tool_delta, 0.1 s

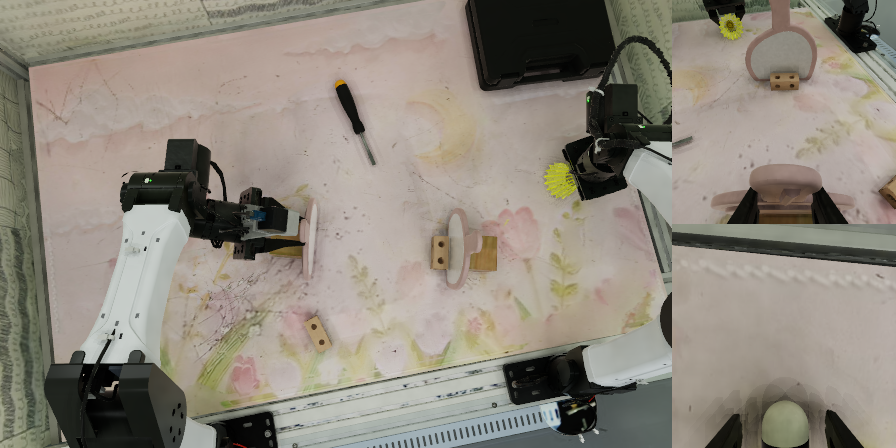R 463 814 215, 33 94 9, 29 -1 -96, 50. L -58 687 90, 89 45 -7, -8 0 -100, 32. Camera 832, 0 99 15, 100 0 0

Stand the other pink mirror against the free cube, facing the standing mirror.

R499500500500499500495 L500500500500500500539
